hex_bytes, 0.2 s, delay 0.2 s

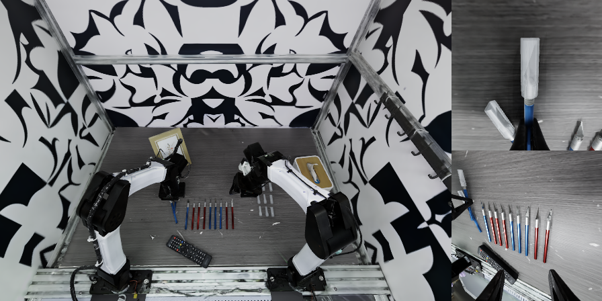R 53 757 397, -48 88 -1, 88 48 0, 46. L -209 872 426, 0 100 0, 100 0 3, 7. Camera 885, 1 78 63, 100 -1 0

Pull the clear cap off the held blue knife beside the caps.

8017F97F58008008008447E78176D37D77F8800FFF
